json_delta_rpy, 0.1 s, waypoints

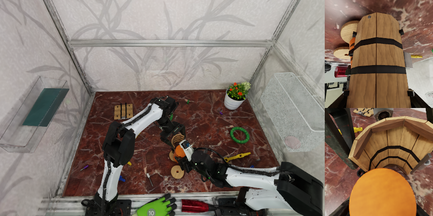R 226 -45 79, 67 51 -55, 61 -79 1, 67. L 271 -24 131, -37 -53 -76, 66 -73 18, 78. Camera -124 66 885, 63 -1 -78, -1 -100 1

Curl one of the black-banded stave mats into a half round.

{"right": {"position": {"x": 1.7, "y": 2.6, "z": 5.3}, "rotation": {"roll": 1.6, "pitch": -0.9, "yaw": 0.2}, "grip": 0.27}, "left": {"position": {"x": 1.9, "y": 3.3, "z": 3.0}, "rotation": {"roll": 0.4, "pitch": 0.4, "yaw": 0.0}, "grip": 0.41}}
